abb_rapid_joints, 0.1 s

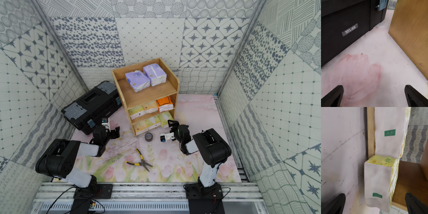R joints 21 104 28 53 -6 -93, 386 -135 50, 81 43 -41, 36 19 91, 87. L joints -6 91 21 41 -5 -6, 374 277 44, 86 -1 -51, 2 -100 6, 91. Camera -107 -65 881, 63 0 -78, 0 -100 0
T_ROB_R: MoveAbsJ [21.1,103.8,27.6,52.8,-5.7,-92.7], vmax, fine, tool0;
T_ROB_R: g_MoveTo 87.3;
T_ROB_L: MoveAbsJ [-6.5,91.4,20.9,41.0,-5.1,-6.1], vmax, fine, tool0;
T_ROB_L: g_MoveTo 90.8;

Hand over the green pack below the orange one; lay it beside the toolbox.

T_ROB_R: MoveAbsJ [21.3,104.4,28.5,53.3,-3.7,-91.5], vmax, fine, tool0;
T_ROB_R: g_MoveTo 88.1;
